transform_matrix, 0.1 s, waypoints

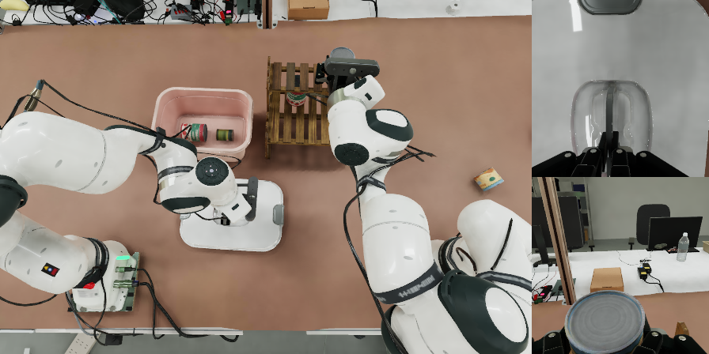R 519 -192 339, 95 -7 -31, -7 -100 0, 67. L 161 132 65, -1 0 -100, -100 7 1, 8. Camera -78 6 1063, 33 1 -94, 0 -100 -1
right matrix: 0.310 -0.071 0.948 0.519 -0.018 -0.997 -0.069 -0.192 0.951 0.005 -0.310 0.339; gripper: 0.067
left matrix: -0.069 -0.998 -0.012 0.161 -0.998 0.069 0.000 0.132 0.001 0.012 -1.000 0.065; gripper: 0.008

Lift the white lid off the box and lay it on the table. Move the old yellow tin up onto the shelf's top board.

right matrix: 0.374 -0.073 0.924 0.516 -0.027 -0.997 -0.068 -0.197 0.927 0.001 -0.375 0.325; gripper: 0.026
left matrix: -0.062 -0.998 0.000 0.163 -0.998 0.062 0.002 0.138 -0.002 0.000 -1.000 0.069; gripper: 0.000
